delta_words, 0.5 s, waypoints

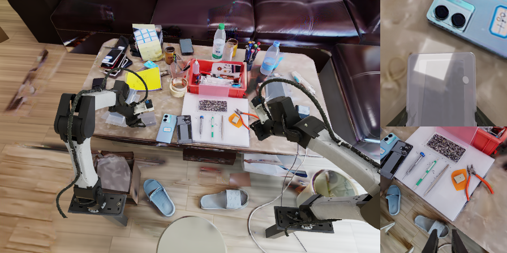R 252 737 470, -32 77 55, 86 0 51, 17. L -219 924 616, 48 87 12, 25 0 -97, 62. Camera 944, 1 85 53, 100 -1 0

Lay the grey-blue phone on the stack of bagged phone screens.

R near 1 tipaway 0 close 1 L up 2 tipaway 0 open 22
